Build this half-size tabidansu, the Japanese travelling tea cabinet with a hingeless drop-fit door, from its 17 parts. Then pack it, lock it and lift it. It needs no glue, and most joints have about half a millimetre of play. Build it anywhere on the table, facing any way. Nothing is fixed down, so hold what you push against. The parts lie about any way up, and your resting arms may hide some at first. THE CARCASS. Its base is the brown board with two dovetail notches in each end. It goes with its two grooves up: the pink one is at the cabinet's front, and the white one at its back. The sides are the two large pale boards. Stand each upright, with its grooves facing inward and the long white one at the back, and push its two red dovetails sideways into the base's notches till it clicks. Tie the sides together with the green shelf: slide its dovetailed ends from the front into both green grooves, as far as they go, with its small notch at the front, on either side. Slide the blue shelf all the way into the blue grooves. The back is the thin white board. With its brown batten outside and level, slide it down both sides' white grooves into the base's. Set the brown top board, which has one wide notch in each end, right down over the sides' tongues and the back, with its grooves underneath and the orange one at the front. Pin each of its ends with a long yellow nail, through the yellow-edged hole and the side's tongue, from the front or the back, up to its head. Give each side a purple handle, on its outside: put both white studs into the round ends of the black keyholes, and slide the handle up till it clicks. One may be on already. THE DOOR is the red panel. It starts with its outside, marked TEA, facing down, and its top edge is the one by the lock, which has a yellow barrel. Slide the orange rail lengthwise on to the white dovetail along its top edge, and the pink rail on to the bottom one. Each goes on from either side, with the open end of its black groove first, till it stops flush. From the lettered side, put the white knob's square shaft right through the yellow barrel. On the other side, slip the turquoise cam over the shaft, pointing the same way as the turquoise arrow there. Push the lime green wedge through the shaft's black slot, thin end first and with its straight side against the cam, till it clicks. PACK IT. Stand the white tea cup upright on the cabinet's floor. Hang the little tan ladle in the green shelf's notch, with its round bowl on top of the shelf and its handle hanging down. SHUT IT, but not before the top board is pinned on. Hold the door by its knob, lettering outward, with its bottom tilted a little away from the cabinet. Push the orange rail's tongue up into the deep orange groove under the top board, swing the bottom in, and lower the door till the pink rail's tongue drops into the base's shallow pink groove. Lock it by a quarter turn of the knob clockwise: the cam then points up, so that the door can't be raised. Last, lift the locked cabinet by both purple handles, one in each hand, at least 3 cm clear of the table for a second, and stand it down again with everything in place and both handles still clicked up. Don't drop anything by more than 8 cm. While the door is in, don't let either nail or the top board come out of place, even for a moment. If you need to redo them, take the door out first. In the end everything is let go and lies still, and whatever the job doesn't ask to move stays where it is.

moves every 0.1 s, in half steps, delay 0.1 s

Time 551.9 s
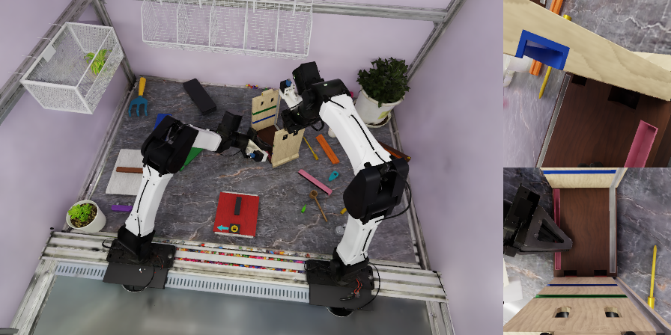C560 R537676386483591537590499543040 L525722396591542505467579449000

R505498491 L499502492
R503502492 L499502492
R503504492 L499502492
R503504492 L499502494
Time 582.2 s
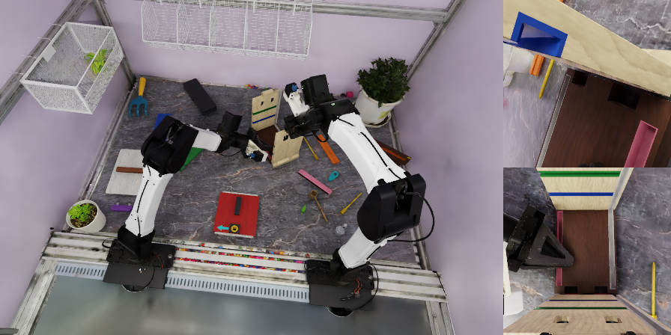C560 R538676385476583551590499543040 L525722395591542505467579449000

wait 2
R498500500
hold
R498500502
R496498504
R497498506
R497496508
R497496510
R497498510
R495498511
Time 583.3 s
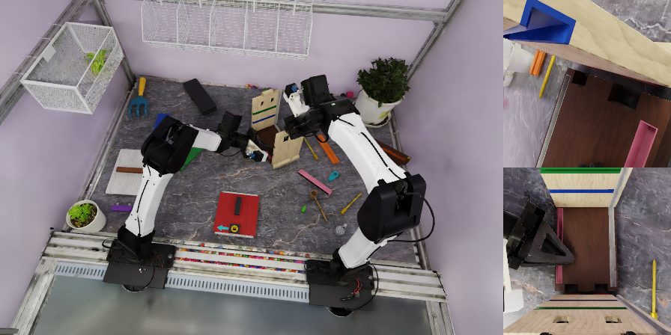C560 R538676384476583550590499543040 L525722395591542505467579449000

R495500513
R493498513
R491496513
R491496513
R490494515
R492498515
R494502517
R496506515
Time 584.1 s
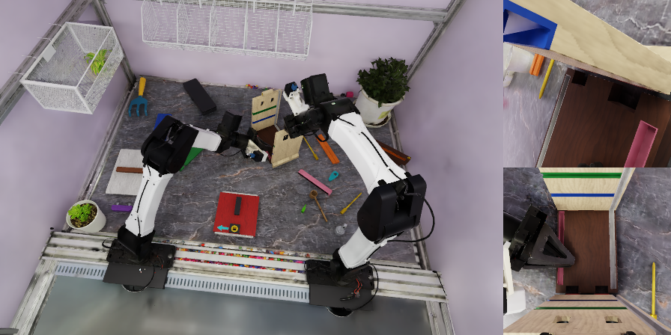C560 R538675384476583551590499543040 L525722395591542505467579449000

R496506515
R496506515
R496506515
R496506515
R495506513
R497506510
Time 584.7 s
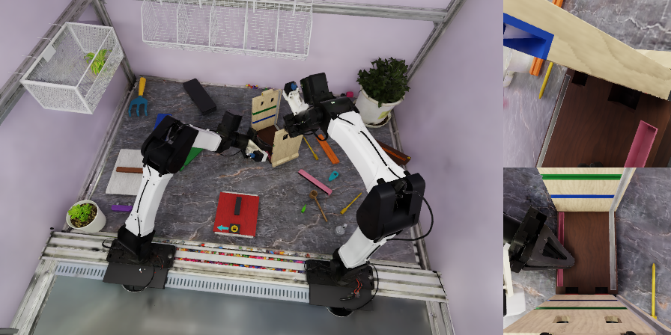C560 R537675385476583551590499543040 L525722395591542505467579449000

R497500506
R498498504
R498496504
R498496504
R498496504
R498496504
R500498502
hold
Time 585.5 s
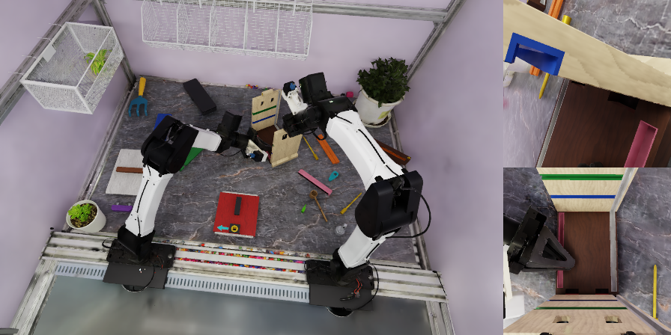C560 R537676386476583550590500543040 L525722395591541505467579449000

hold
R502498500
R506494497
R504496498
R504500500
hold
R502502500
R500500500
R498498502
R498498502
R498498504
R498498504
R498498504
hold
R498498504
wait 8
R500498502502500502530
R500498502502500502530
R500498500502500502527
R505510487494500499500
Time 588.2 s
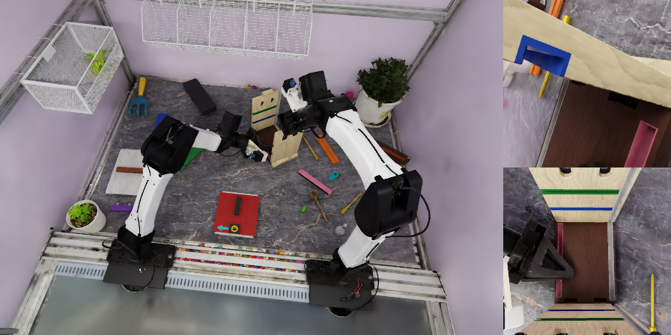C560 R536674389475580554590499543068 L525722395591541505467579449000

R508518479490500497500
R508518479488500497500
R508518479490500497500
R506516481490500497500
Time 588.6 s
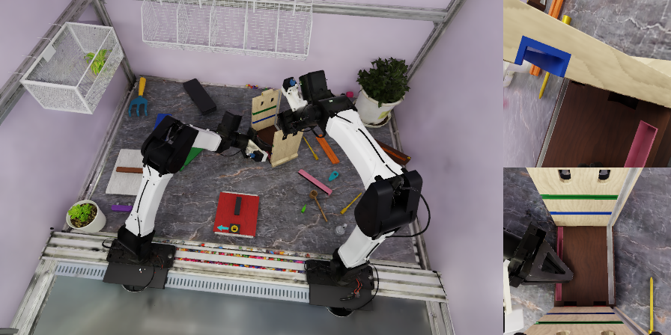C560 R536674388475581554590499543068 L525722395591541505467579449000

R505512487494500499500
R503508492
R502506496
hold
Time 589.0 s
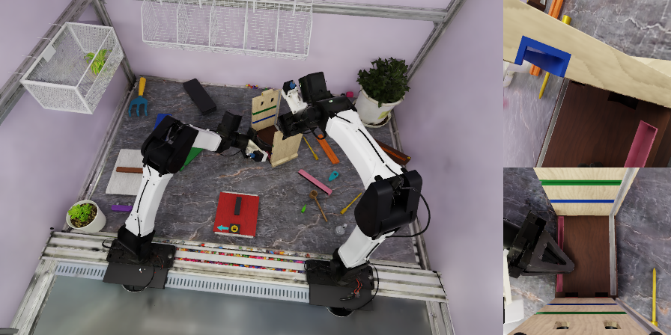C560 R537676387476583551590499543068 L525722395591541505467579449000

hold
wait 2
R500496500
R500496500
R500496500
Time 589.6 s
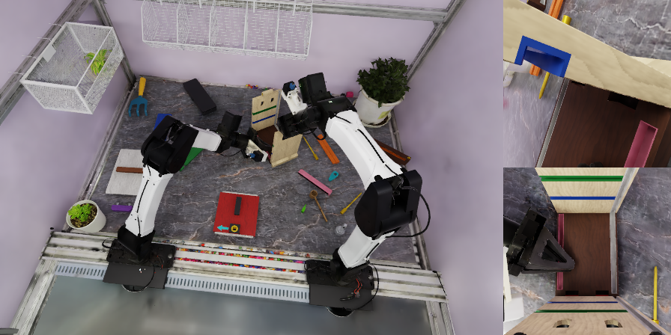C560 R537676386476583550590500543068 L525722395591541505467579449000

R498494502
R498496502
hold
hold
R500498504
R500498502
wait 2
R502502500
R502504498
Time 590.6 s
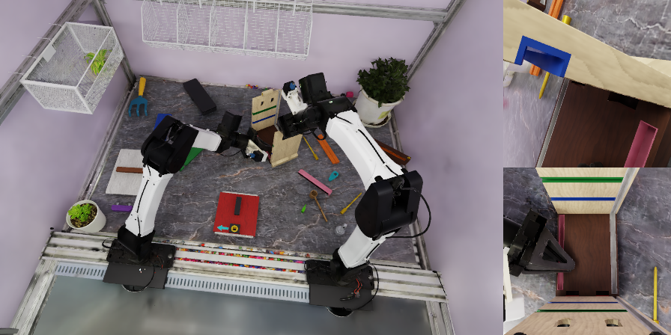C560 R537676386476583551590500544068 L525722395591541505467579449000

R502504498
R500504498
hold
hold
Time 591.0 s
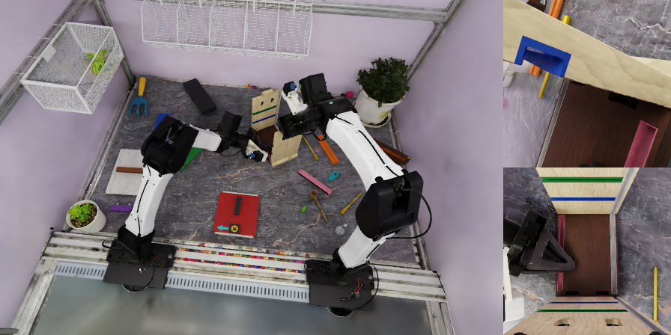C560 R537676386476582551590500544068 L525722395591541505467579449000

R502504498
hold
hold
hold
hold
